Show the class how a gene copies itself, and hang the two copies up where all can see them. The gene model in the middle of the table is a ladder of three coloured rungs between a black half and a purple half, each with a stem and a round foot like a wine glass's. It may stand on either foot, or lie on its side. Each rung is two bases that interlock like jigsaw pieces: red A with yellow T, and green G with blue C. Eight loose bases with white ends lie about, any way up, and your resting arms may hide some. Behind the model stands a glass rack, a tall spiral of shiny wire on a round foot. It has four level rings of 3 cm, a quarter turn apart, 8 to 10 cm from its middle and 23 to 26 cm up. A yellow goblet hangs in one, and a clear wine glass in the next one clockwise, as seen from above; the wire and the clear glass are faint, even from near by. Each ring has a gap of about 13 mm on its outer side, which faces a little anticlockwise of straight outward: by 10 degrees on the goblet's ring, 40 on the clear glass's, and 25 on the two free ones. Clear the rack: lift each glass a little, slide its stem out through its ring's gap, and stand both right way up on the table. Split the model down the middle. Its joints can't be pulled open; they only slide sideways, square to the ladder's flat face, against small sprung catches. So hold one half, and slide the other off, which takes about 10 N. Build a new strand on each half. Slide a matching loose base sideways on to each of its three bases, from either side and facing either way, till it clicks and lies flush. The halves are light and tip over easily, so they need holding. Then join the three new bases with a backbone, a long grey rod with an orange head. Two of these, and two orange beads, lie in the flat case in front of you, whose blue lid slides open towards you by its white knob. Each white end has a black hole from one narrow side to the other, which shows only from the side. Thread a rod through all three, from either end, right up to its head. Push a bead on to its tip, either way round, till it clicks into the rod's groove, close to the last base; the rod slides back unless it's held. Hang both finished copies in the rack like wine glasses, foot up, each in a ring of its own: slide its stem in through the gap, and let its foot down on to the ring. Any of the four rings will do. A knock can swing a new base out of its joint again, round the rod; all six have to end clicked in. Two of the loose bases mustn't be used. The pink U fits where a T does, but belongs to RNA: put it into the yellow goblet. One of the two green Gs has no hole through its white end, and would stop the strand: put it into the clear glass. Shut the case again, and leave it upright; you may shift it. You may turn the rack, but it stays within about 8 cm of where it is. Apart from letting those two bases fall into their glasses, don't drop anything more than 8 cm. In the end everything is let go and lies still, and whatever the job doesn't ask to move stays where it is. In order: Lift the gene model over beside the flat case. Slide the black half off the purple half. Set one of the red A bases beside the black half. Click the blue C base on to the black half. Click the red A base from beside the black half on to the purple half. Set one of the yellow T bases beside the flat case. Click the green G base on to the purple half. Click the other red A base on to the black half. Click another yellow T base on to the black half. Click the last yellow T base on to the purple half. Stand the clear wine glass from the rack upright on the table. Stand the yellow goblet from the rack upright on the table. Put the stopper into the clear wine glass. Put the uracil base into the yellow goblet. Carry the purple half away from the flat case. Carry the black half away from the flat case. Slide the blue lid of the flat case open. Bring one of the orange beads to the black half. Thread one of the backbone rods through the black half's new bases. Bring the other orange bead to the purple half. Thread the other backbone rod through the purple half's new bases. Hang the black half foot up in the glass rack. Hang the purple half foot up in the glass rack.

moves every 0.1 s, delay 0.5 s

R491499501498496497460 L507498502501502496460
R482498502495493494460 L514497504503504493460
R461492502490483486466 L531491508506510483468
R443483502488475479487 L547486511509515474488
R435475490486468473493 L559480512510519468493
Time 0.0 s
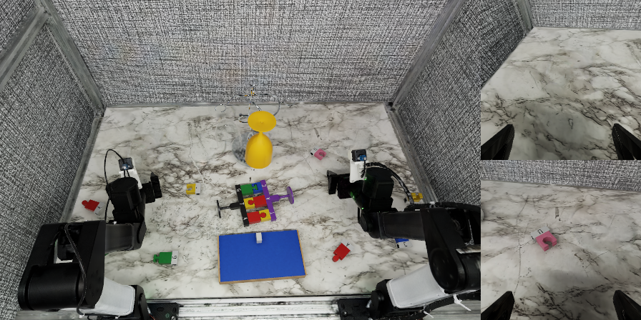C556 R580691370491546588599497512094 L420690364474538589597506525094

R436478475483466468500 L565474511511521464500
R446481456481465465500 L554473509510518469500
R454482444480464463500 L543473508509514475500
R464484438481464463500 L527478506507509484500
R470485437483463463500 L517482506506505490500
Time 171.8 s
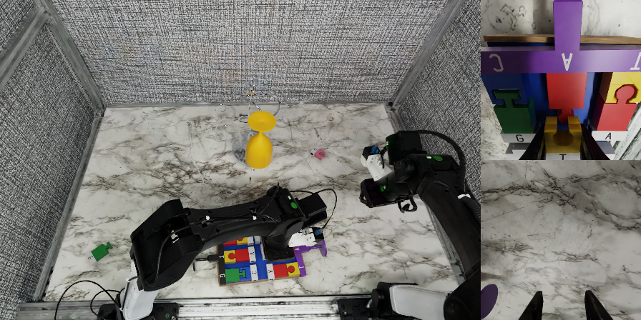C556 R586675339496597524598500519040 L522695309503600500515499401030

L503492498501499497490
L503492498501499497490
L502493499
L500496499
hold
L499502499
L499501500
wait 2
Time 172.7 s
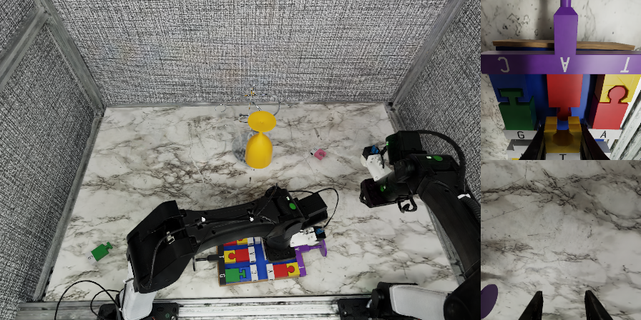C556 R586675339496597524598500519040 L523693308506600501516500401030

L500501500500501501490
L501500500
L501502500
L502504500
L501504500
L501504501
L501504501
L501504501
L500504501
L500504501
L500504501
L500504500
L500504500
L500503500
L500503500
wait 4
L501499501500501501490
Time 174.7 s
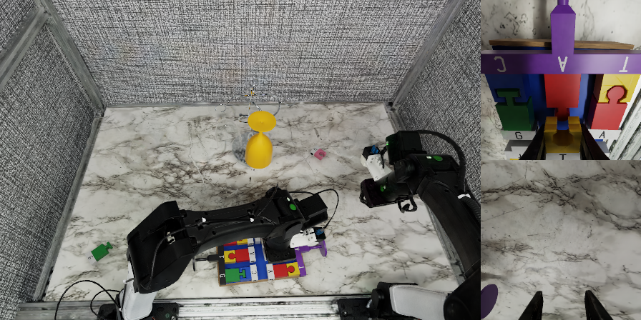C556 R586675339496597524598500519040 L523694308505600501516500401030

hold
hold
hold
hold
hold
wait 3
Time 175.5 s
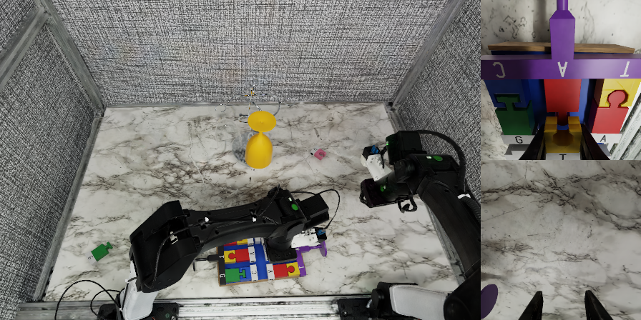C556 R586675339496597524598500519040 L523694308505600501515500401030

hold
L500502500
L500504500
L500506500
L500509500
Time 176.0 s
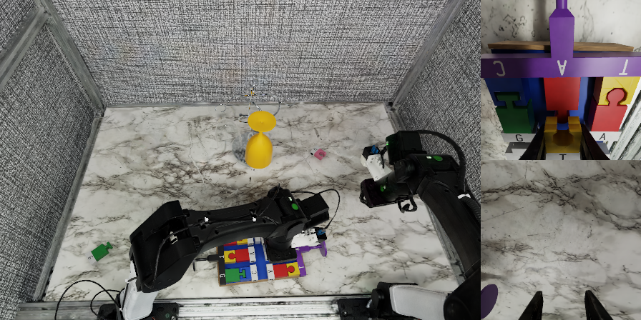C556 R586675339496597524598500519040 L523694308505600500515500401030

L500513500
L499517500
L498517499
L498516499
L499515500
L499514500
L499510500
L498505499
L498503499
L498503499
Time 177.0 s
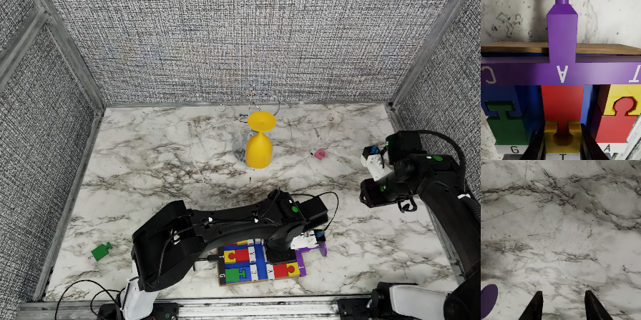C556 R586675339496597524598500519040 L523697308505600500515500401030

L499503500
L499503500
L499503500
L499503500
L498503499
L498502499
L499501500
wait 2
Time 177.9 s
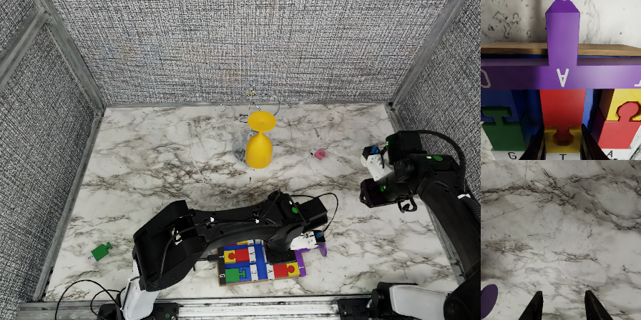C556 R586675339496597524598500519040 L523699308504600500514500401030

L499501499501500501514
L499501500501500501511
L499501500500500500510
hold
hold
hold
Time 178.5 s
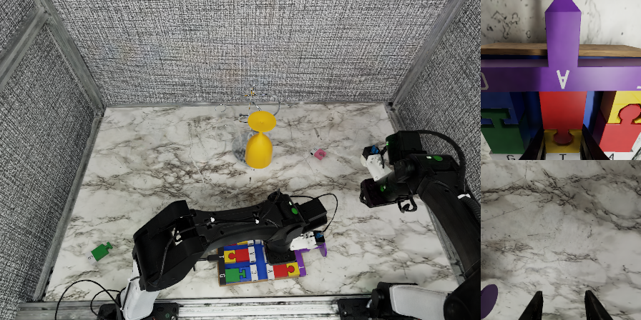C556 R586675339496597524598500519040 L523699308505600501514500401030

L500497501
L500495501
L500488500
L501482500
L501474501
L501468501
L500465501
L498464501
L492465513497498492500
L486467525494496485500
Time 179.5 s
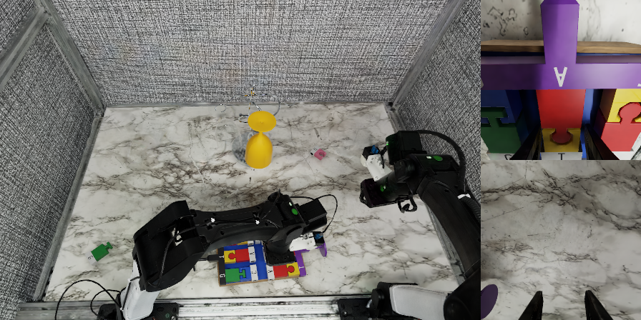C556 R586675339496597524598500519040 L523699308504600500514500401040

L474470543491494472500
L466474555490494462500
L463473555495497454500
L468468553503501448500
L469462545514505446500
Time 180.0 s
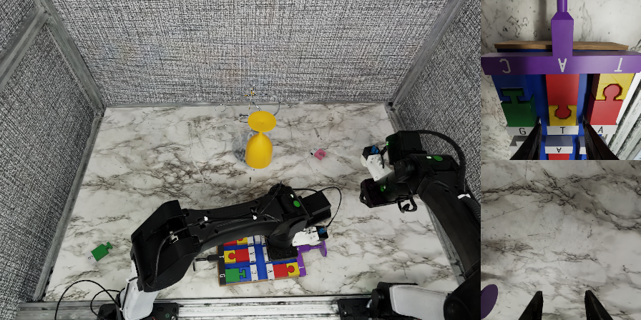C556 R586675339496597524598500519040 L522690311507600499516497401040

L467455541523506446500
L461450532534508449500
L456446526542507453500
L454446514549507460500
L453446506553507466500
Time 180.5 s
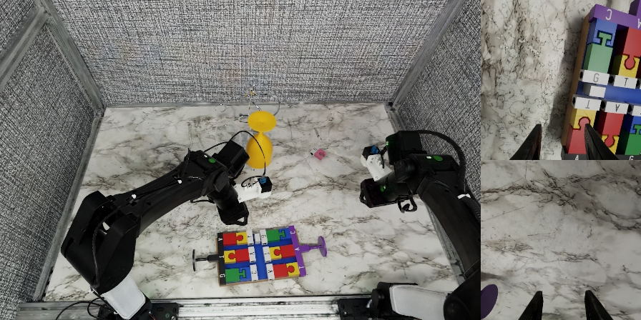C556 R586675339496597524598500519040 L497685333550586497529480407040

L463451513548506473500
L472456523542505478500
L490465546528505482500
L500475562516504483500
L507483575507502483500
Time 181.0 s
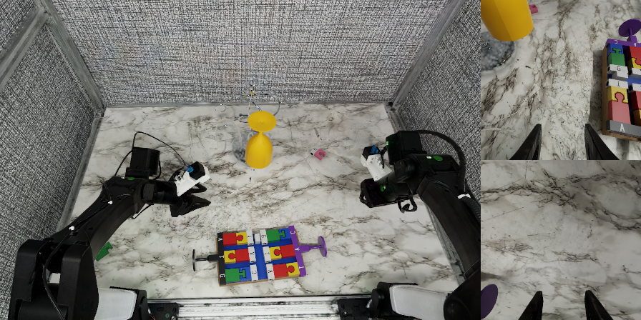C556 R586675339496597524598500519040 L474676341581552526531499405040

L509483580506501483500
L514487574505501482500
L516493568503501481500
L520502555501503480500
L521507545501504479500
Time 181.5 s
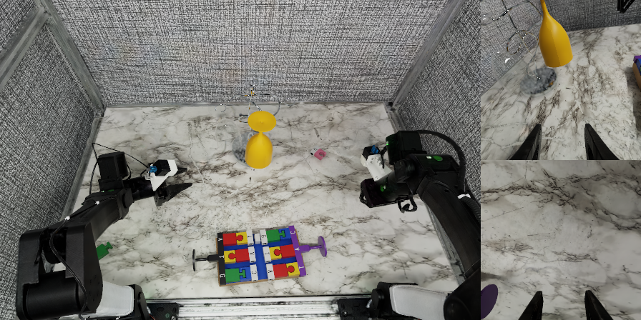C556 R586675339496597524598500519040 L464673359589521542538518409040

L525503532502504482500
L528497523503503485500
L525484514506502490500
L520479511508501494500
L509482508506500497500
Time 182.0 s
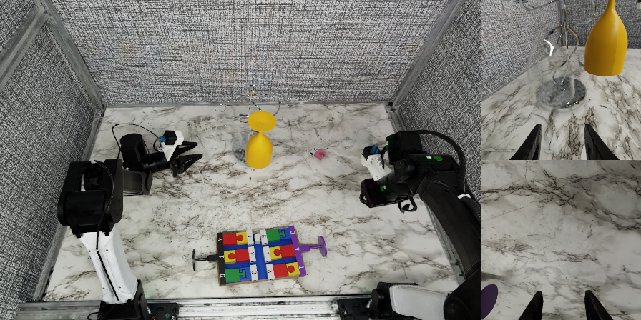C556 R586675339496597524598500519040 L469681384591506542542504409040

L503488506505499498500
L500493504504499499500
L500494503504499499500
L500494503504499499500
L500494503503500499500
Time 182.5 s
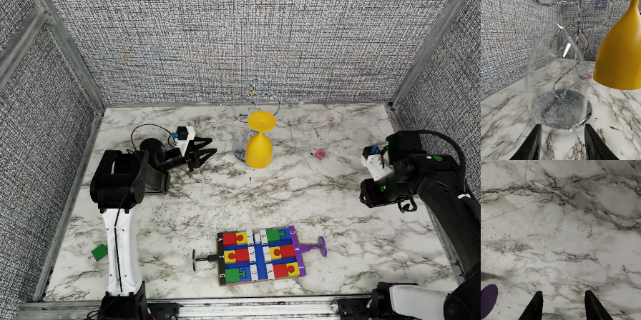C556 R586675339496597524598500519040 L479684391592493538538497407040

L500496503
L500497502
hold
hold
hold
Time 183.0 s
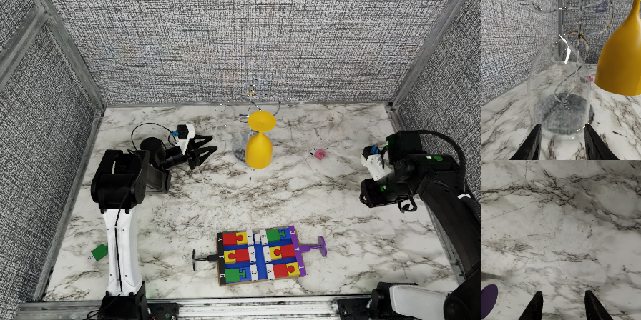C556 R586675339496597524598500519040 L479683392592492539539499408040

L509501504498500499500
L517500508497500499500
L522500510497500499500
L522500509496499499500
L517502509496499499500
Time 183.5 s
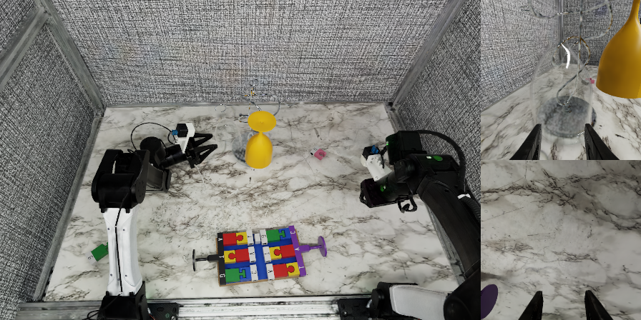C556 R586675339496597524598500519040 L479682393592491538539500408040

L513503509496498500500
L509504507497499500500
L510503505497499500500
L511503504
L512503504
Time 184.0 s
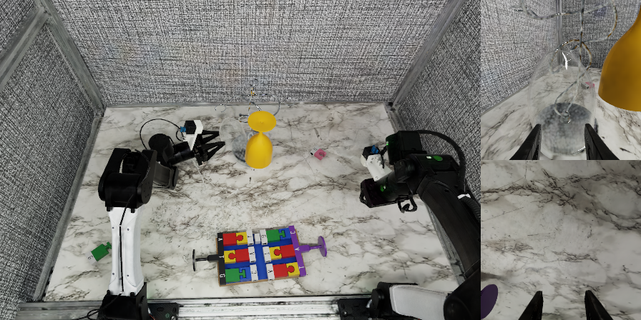C556 R586675339496597524598500519040 L485681395592490537537499407040

L511503503
L511503503
L511503503
L511503503
L509503502
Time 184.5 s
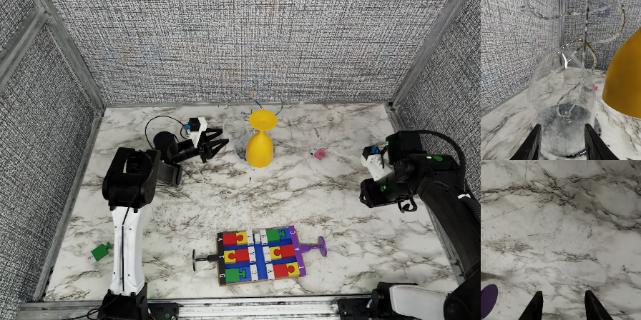C556 R586675339496597524598500519040 L488680397592490539539498408040

L507503500
L506504500
L505504499
L505504499
L505503499
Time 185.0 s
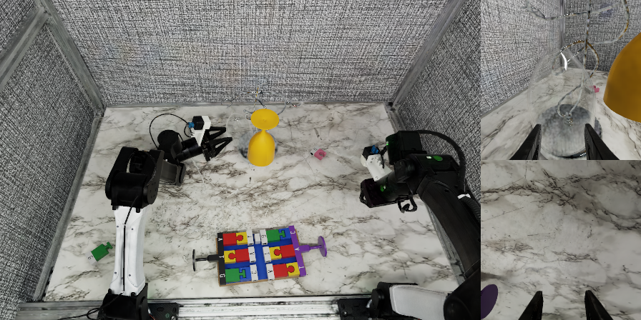C556 R586675339496597524598500519040 L491680399591490539539497408040

L505503499
L504503499
L502503499
L501502499
L500502499
hold
L500501499499500500530
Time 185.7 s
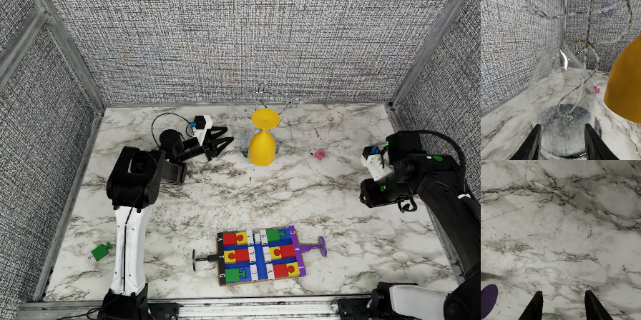C556 R586675339496597524598500519040 L492681399591490540540497408040

L500501499499500500530
L499500500500500500516
L497499501
L497499500
L497499500
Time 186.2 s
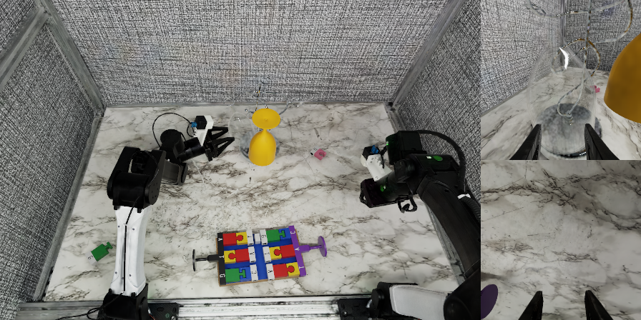C556 R586675339496597524598500519040 L492681399591491540539496408054

L496495501
L496492501
L496490499
L495487498
L492487495
L489487492
L487485490
L487479489504500499500
L486475488506500499500
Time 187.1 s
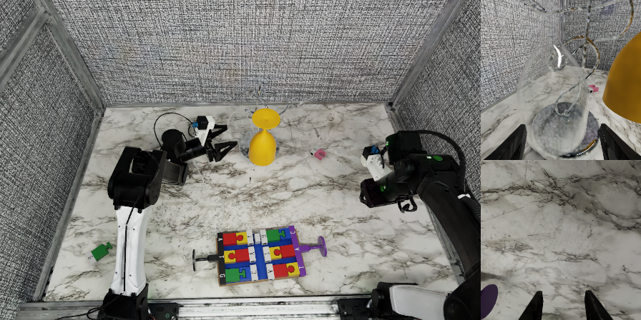C556 R586675339496597524598500519040 L493682399592492539539495408070

L487473488507500499500
L487474489507500499500
L490475492507500499500
L491476493506500499500
L492477492506500499500
